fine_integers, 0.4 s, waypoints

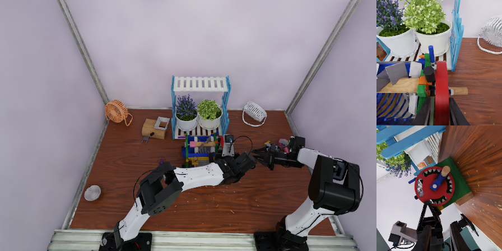R 332 -245 126, 35 90 -27, -49 -7 -87, 25. L 351 -100 146, 91 4 -40, 3 -100 -4, 24. Camera -115 58 882, 64 0 -77, 0 -100 0
33187,-24478,12582,-16893,7367,530,2544,35062,-10018,14623,-25908,-32,-16897,2364

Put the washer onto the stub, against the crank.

37028,-27894,10467,-20460,10465,-1509,2532,29693,-10467,16879,-25875,-75,-16940,2300
